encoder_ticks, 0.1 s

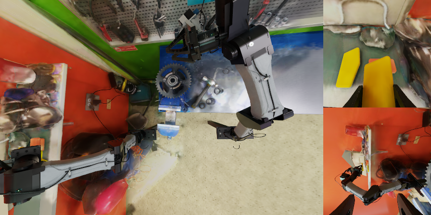R joints 24 117 141 -56 -67 58, 353 18 432, -8 98 -21, 5 -20 -98, 63. L joints 90 80 129 -81 6 -1, 17 605 471, 11 84 -53, 99 -8 8, 46. Camera 150 -11 826, 5 19 -98, -6 -98 -20
2324,3378,3653,1410,1284,2707,63,3071,2956,3513,1127,2116,2033,46

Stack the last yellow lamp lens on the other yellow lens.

2324,3378,3653,1410,1284,2708,65,3110,2981,3518,1127,2140,2090,31
